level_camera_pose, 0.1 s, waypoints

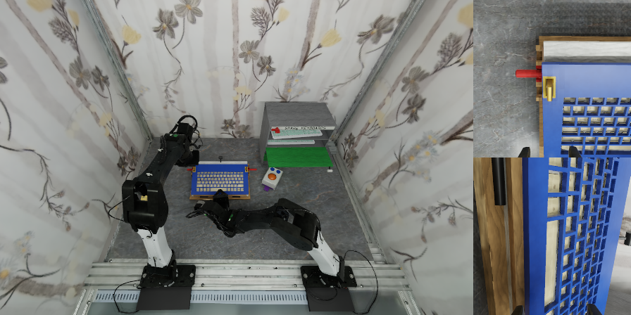R -62 818 429, -14 45 88, -6 -90 44, 39. L -200 717 534, 0 94 33, 100 -1 2, 25. Camera 878, 1 78 63, 100 -2 0
R484705357486545588494410544039 L450679383500594533600499502025

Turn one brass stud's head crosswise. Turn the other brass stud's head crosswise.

R485704357487544589494410543040
